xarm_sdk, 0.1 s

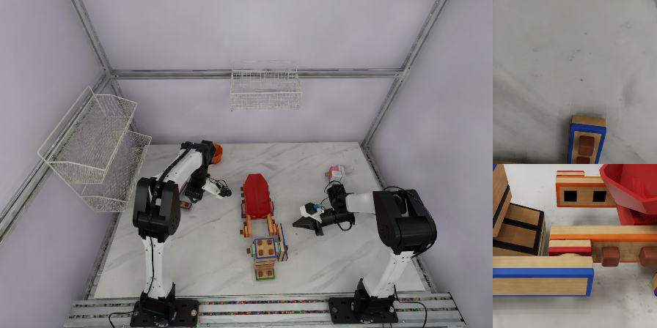R 269 -130 62, -5 92 -38, 100 6 2, 0. L 389 245 86, -1 21 -98, -98 21 5, 55. Camera -127 62 878, 65 -1 -76, -2 -100 0
right.set_servo_cartesian([268.5, -130.3, 61.7, 176.8, -67.7, 96.4])
right.set_gripper_position(0)
left.set_servo_cartesian([388.5, 245.2, 85.9, 176.8, 11.8, -102.7])
left.set_gripper_position(502)

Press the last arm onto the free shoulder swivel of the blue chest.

right.set_servo_cartesian([265.7, -129.8, 63.6, 178.9, -68.5, 94.5])
left.set_servo_cartesian([386.6, 269.2, 87.5, 171.1, 20.3, -108.3])
left.set_gripper_position(499)
